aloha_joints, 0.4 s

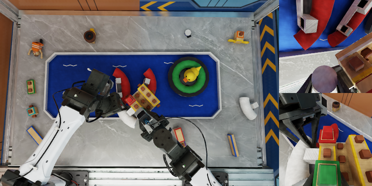R joints 45 78 44 0 3 -2, 291 -27 151, 62 55 -56, 69 -72 6, 31. L joints -26 110 90 -65 32 -43, 309 61 123, -15 -52 -84, 32 -83 46, 40. Camera 301 -10 860, 10 -1 -100, 1 -100 1
[-0.448, 1.921, 1.573, -1.133, 0.566, -0.748, 0.43, 0.787, 1.369, 0.766, -0.007, 0.050, -0.029, 0.33]

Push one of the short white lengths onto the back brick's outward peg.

[-0.444, 1.915, 1.561, -1.183, 0.545, -0.753, 0.54, 0.772, 1.366, 0.765, 0.002, 0.095, -0.029, 0.00]
